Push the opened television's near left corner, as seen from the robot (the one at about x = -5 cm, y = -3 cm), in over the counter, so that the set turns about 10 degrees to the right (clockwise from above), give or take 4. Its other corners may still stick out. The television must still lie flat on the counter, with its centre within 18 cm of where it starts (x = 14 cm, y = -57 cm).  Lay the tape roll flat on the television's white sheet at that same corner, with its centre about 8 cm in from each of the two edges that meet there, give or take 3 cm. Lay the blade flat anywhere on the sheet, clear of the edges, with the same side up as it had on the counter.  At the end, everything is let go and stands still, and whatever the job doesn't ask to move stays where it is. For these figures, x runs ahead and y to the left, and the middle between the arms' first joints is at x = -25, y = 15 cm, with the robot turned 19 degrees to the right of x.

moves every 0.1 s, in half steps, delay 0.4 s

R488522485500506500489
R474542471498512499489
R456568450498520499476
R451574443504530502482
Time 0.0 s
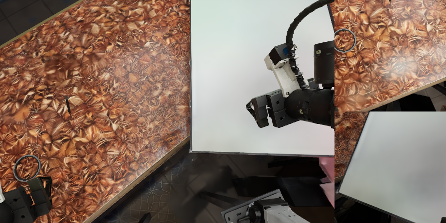C571 R561614293484589542594501535093 L432614245486588544595499532093

R451580443506538501473
R452582448508546502482
R452582457510550503473
R452584457510554503482
R454584458509556505473
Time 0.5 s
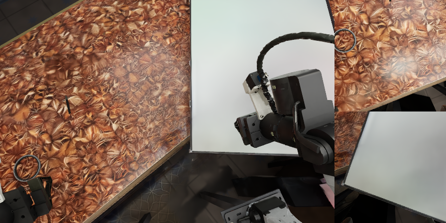C571 R553628282487592537595500532062 L432614245486588544595499532093

R452582457511556506482
R457576462511554506477
R458574464509550505486
R477544484511542506500
R493518501511532506500
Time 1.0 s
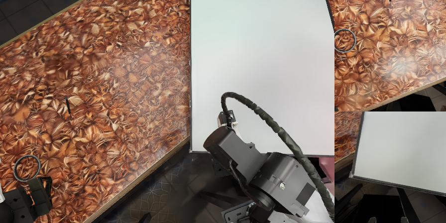C571 R541647267496593537599498516019 L432614245486588544595499532093

R505498512511522506500
R510496512508514502500
R511496510507508499500
R512498508506506497500
R511498506506504497500
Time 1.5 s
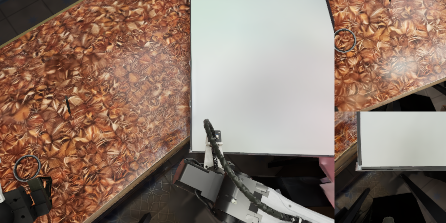C571 R534659260502592538600499497000 L432614245486588544595499532093

R509498505
R506500501
hold
hold
hold
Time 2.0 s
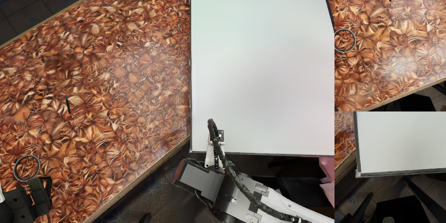C571 R534659261503591541600500492000 L432614245486588544595499532093

hold
R499530502
R500560504
R496582507
R488586514
R477566518501498507500
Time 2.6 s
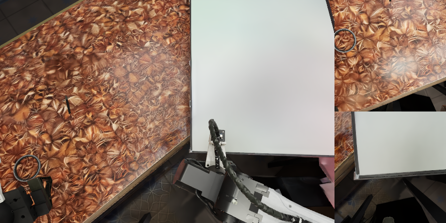C571 R535658262504590542600500491000 L432614245486588544595499532093

R475558527503496508500
R470554536502496510500
R471540548501496507500
R471524557499494506500
R466504561500492509500
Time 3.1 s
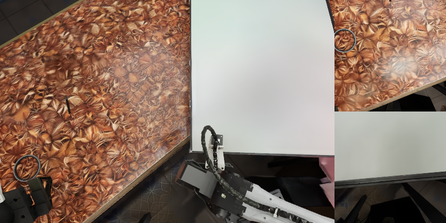C571 R538674262508591541599496490000 L432614245486588544595499532093

R462494564500490509500
R456484576504492509500
R451476594512496511500
R441472614522500514500
R435468631528502515500
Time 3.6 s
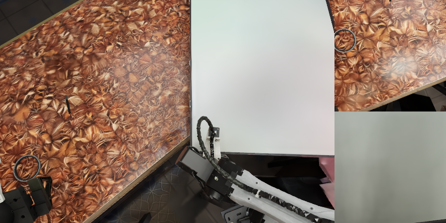C571 R538682268509592537599494489000 L432614245486588544595499532093

R426466642533504515500
R434464628536506517500
R432462631538506518500
R428464634538504518500
R433464625537504515500
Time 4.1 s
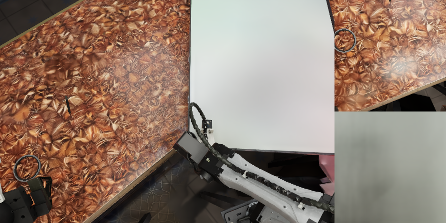C571 R536683271510596526599491495000 L432614245486588544595499532093

R426466633538506518500
R424464638540506518500
R434466628539504516500
R429466637539504516500
R429466641539506516500
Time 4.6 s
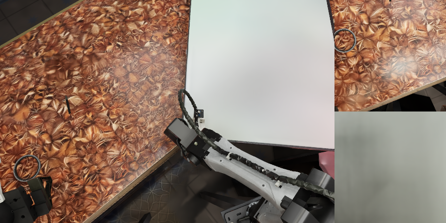C571 R529683279511596525599490494000 L432614245486588544595499532093

R436468631539506516500
R434468637538506518500
R435468638537506515500
R429470646536506514500
R441470636537506515500
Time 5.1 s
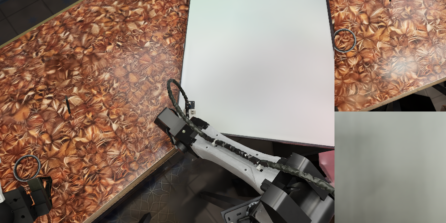C571 R522683287511596525599491493000 L432614245486588544595499532093

R443470635537506515500
R446472634535506511500
R452474601533506510500
R460476565534506513500
R473480522532506512500
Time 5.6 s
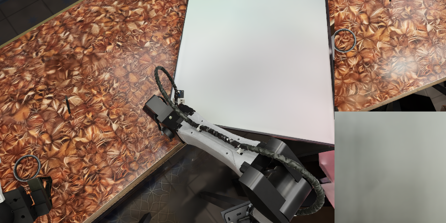C571 R514683295509596527599492493000 L432614245486588544595499532093

R475482492530506511500
R474472464524504510500
R472466441515502510500
R473438448511502510500
R482414461507504508500
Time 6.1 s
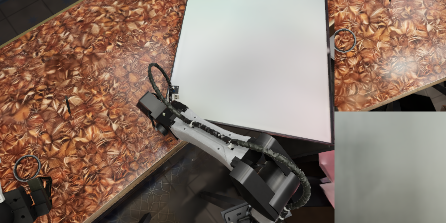C571 R509683300509594533599494491000 L432614245486588544595499532093

R491400473504506505500
R491392478503506504500
R497424485
R501458485
R506486489
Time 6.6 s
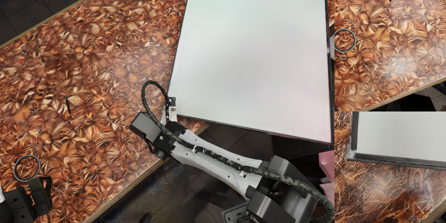C571 R506676290506591540600497492000 L432614245486588544595499532093

R500492496
R494492499
R493490501
R490490502
R492492503
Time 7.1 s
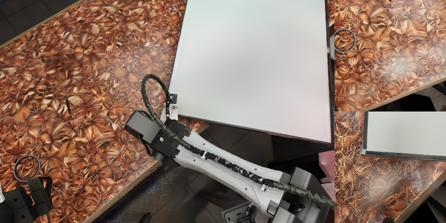C571 R506664287506591541599498489000 L432614245486588544595499532093

R493496501
hold
hold
hold
hold
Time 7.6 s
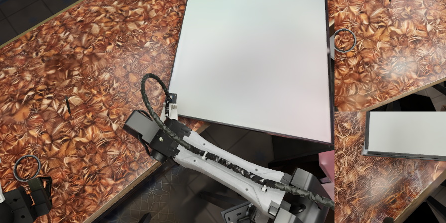C571 R505663287506591541599499489000 L432614245486588544595499532093

R522476493 L487520504500494500495
R546454485 L470540509500490500495
R579424478 L448570518502480501488
R605408471 L428580526506474505491
R629422477497496494514 L417584534510470507486
R639442480492494489513 L412580540512468511491
R645466485489488487532 L407578544514468512486
R643476489488484489522 L405582545514468512491
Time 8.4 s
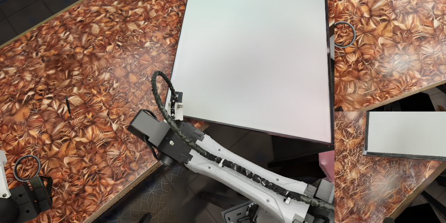C571 R510653286502590544599503488000 L429624245486591540593498537083

R641482494488480489534 L403584544514466512486
R635484496488478492522 L403582544513466514491
R629486499488474494533 L403582544513466514486
R624488499487472495522 L402582541513466514491
R608488500488470496528 L406574537511468513488
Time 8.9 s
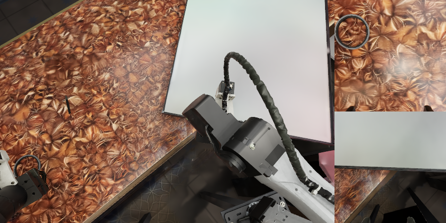C571 R535639286504589546599503486034 L417643248480591536586499551063

R592486500491466500517 L412566535511470513493
R545488501495466502509 L436536528512478511500
R508492502498470504500 L457510518511484510500
R479498501500474504500 L475492509509490509500
R479500501499482506500 L481490506508494506500
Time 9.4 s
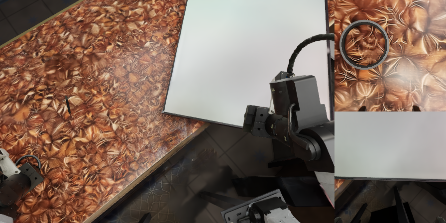C571 R568632288507591542599499485088 L402665254471590531574500567040

R483500502502488505500 L485492503504494505500
R486500502502490505500 L488494501504496505500
R489500503502492505500 L491496500
R494500503 L494498499
R496500503
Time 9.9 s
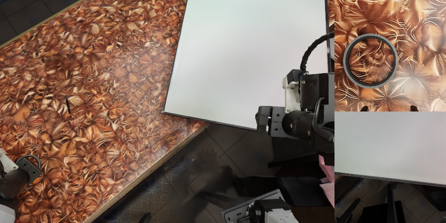C571 R574631288505591541600497495093 L396669257466588532569500572039

hold
hold
R503500504
hold
hold
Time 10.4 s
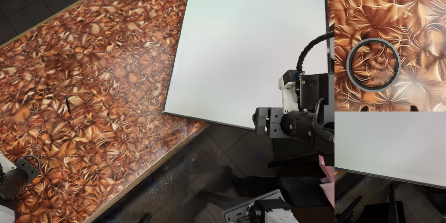C571 R572631287500591541600500500093 L395669257464587533568500573039

hold
hold
hold
hold
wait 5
L492524516
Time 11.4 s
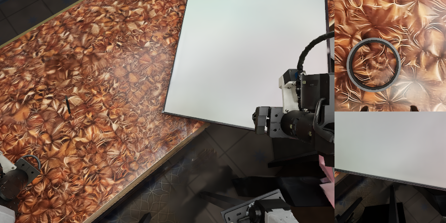C571 R572631288500591542600500500093 L395668257464587533568500573039

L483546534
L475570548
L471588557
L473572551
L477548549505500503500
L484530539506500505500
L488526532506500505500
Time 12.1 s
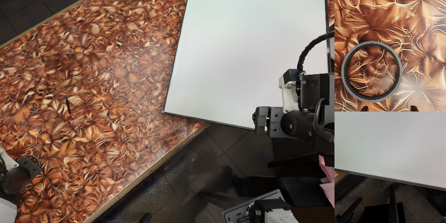C571 R572631288500591542600500500093 L393676259465588532568501574039

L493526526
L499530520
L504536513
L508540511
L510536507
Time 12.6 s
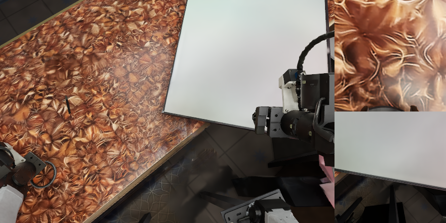C571 R572631288500591541600500500093 L389684263464587532567501574039

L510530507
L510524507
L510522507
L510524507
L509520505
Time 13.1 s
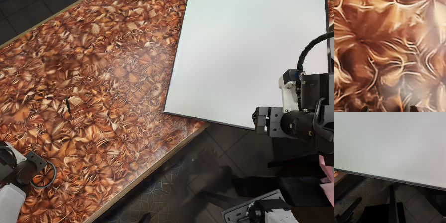C571 R572631288500591541600500500093 L388687264462586533567501574039

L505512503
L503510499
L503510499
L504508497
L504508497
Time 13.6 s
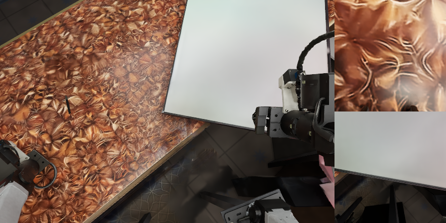C571 R572631288500591541600500500093 L389688265462586533567501574039

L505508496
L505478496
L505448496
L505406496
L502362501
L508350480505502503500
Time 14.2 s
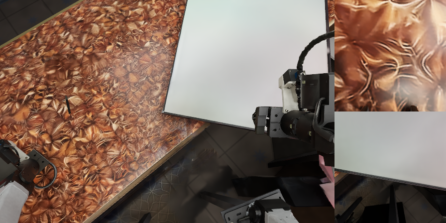C571 R572631288500591541600500500093 L389688266462586534567501574039

L518358453507504504500
L539416408504506502500
L551466380498508499500
L554500370496510498500
L546500386500512500500
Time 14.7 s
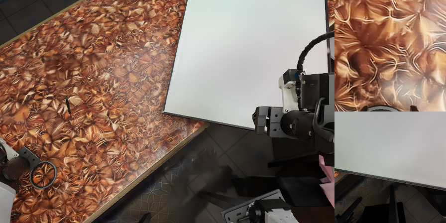C571 R572631288500591541600500500093 L390674265464588532567501574039

L526484437504512505500
L510474476508510506500
L500472500508510506500
L499478502506508505500
L499478502506506505500
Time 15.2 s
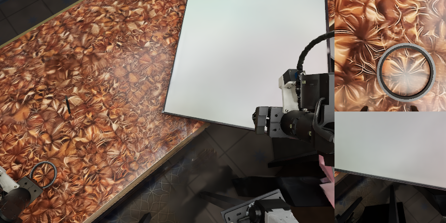C571 R572631288500591541600500499093 L398671244466589530568501573039

L497478501506504505500
L497478501506502505500
L498484499504502505500
L498492499
hold
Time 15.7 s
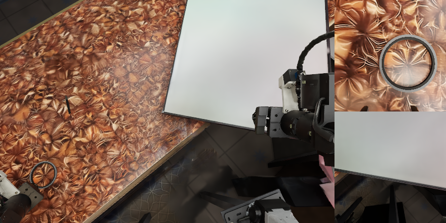C571 R572631288500591541600500499093 L400670241467589532571500571039

hold
hold
hold
L485526508
L468550515
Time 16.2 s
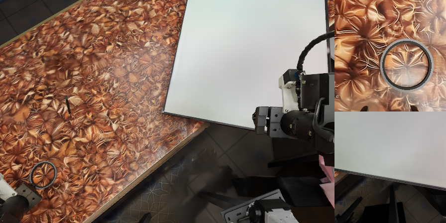C571 R572631288500591541600500499093 L400668241466587535572500570039

L452574523
L446584526
L455566526
L466550523505500507500
L477534518505500507500
L484532514506500505500
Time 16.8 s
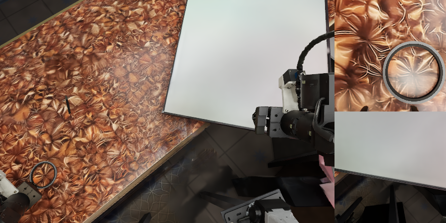C571 R572631288500591541600500499093 L396676242467589533571500570039

L488528510
L492526507
L493522505
L495522506
L495518504
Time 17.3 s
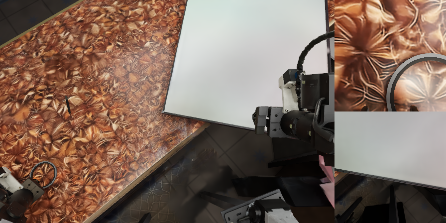C571 R572631288500591541600500499093 L392685244466588534571500570039

L496514503
L496512503
L499512502
L499512502
L500512500
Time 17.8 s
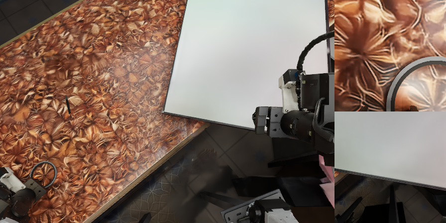C571 R572631288500591541600500499093 L391688245465587535571500570039

L503512499
L504510497
L505512496
L506510497
L507510495
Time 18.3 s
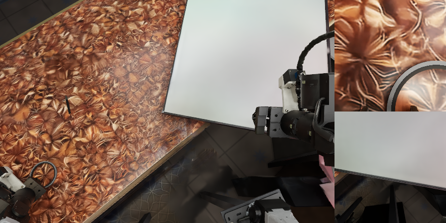C571 R572631288500591541600500499093 L390688246464586536571500570039

L507510495496500495500
L507510495496500495462
L507510495496500495462
L509510496496500495484
L512512495496500495493
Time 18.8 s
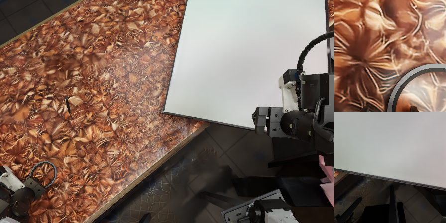C571 R572631288500591541600500499093 L390688246464586536571500570039

L512512495496500495493
L512512495496500495493
L510512494496500495493
L510512494496500495493
L510512494497500494493
